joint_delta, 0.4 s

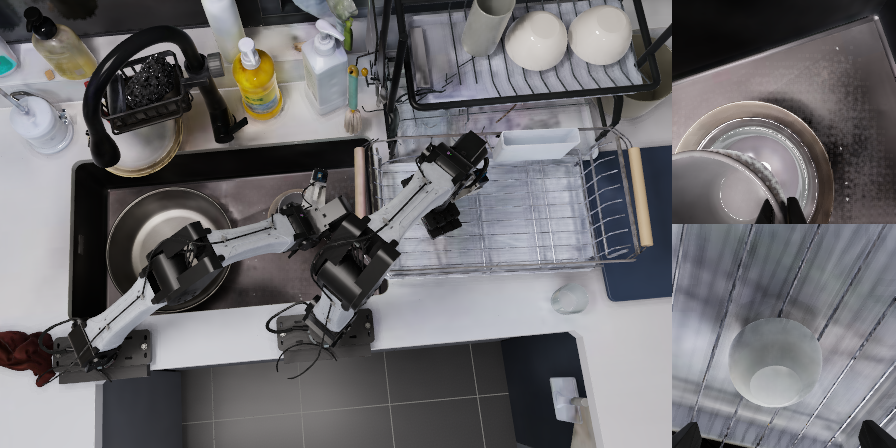R joints -47 100 76 -68 1 23, 207 -458 290, -3 1 -100, -94 -34 2, 86. L joints -66 146 106 -34 -27 -45, 280 -222 132, 51 -4 -86, -28 -95 -13, 8. Camera -105 -261 1447, 26 -1 -97, -9 -100 -2

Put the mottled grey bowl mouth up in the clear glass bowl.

R496527458575492501499 L498566489575497499492
